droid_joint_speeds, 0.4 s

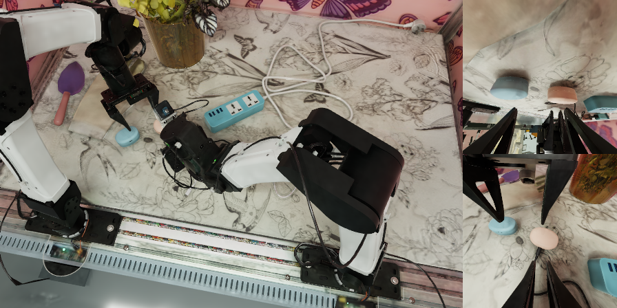R joints 68 111 54 20 17 10, 227 127 44, 55 60 -58, 75 -67 3, 19. L joints -8 106 72 -72 18 -51, 258 213 60, -28 -29 -91, 70 -71 1, 73. Camera -102 -69 700, 43 7 -90, 17 -98 0

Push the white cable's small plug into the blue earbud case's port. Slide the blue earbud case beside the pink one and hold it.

[-0.16, -0.12, -0.18, 0.08, -0.59, -0.40, 0.79, 0.28, -0.13, -0.28, 0.08, -0.05, 0.19, 0.22]
